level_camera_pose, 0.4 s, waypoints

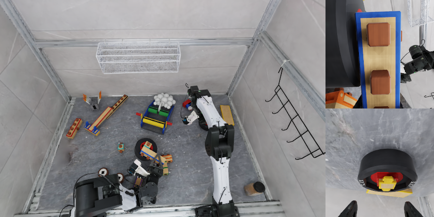R 265 813 559, 43 89 12, -29 1 96, 56. L -12 801 309, 17 5 98, 27 -96 0, 31. Camera 912, 2 79 61, 100 -2 0
R566703390543589512471501596056 L497700327517505598527404500031

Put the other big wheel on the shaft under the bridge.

R568703391545588513471501596058 L498701327518506598531405500000
